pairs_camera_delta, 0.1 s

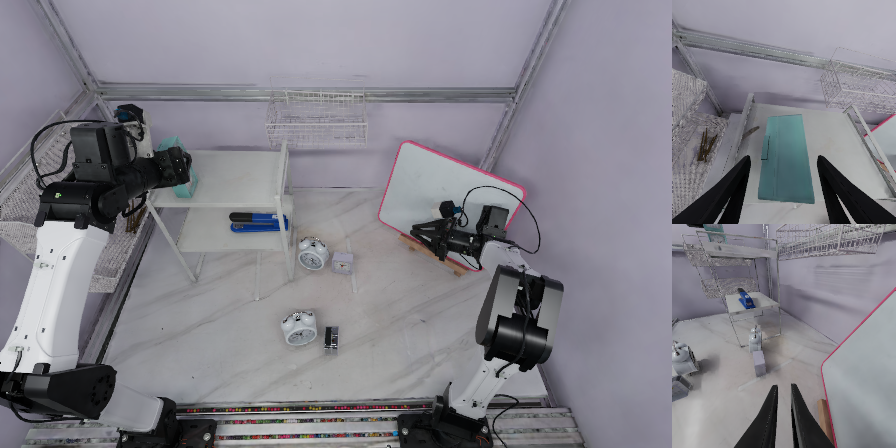R 210 18 880, -86 -24 45, 48 -67 57, 12. L -336 -128 688, 6 -39 92, 99 -11 -11, 69. Camera 879, 1 -64 -77

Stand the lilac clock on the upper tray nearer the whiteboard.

R: position x=+0 y=+0 z=+0 grip=+1 | L: position x=+0 y=+5 z=+8 rotation rx=-1.9 ry=-0.3 rz=+0.2 grip=+7
